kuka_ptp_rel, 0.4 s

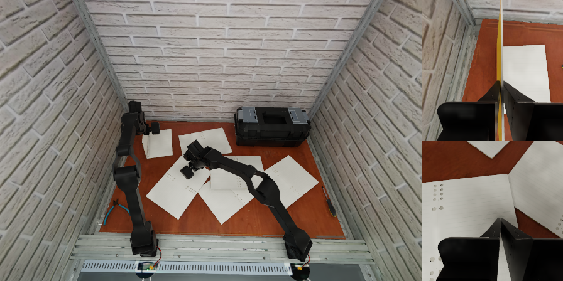R joints 50 138 113 -31 1 -1, 388 150 49, 37 42 -83, 77 -64 2, 0. L joints 11 127 118 -51 -5 3, 535 429 139, 47 19 -86, 19 -98 -11, 2. Camera -122 52 890, 63 0 -78, 1 -100 1

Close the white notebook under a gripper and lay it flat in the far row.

L: PTP_REL {A1 -1.90, A2 0.46, A3 0.18, A4 0.05, A5 -3.77, A6 -0.14}
L: GRIP(0.0)
